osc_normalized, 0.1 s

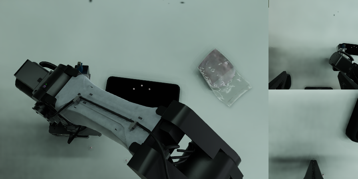R 224 113 13, -2 -1 -100, 0 -100 1, 2. L 270 278 308, 45 0 -89, 1 -100 0, 95. Camera 49 -6 790, 33 1 -94, 4 -100 0

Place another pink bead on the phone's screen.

[0.055, -0.080, 0.035, -0.004, 0.003, 0.006, 1.00, 0.000, 0.000, 0.000, 0.000, 0.000, 0.000, -1.00]
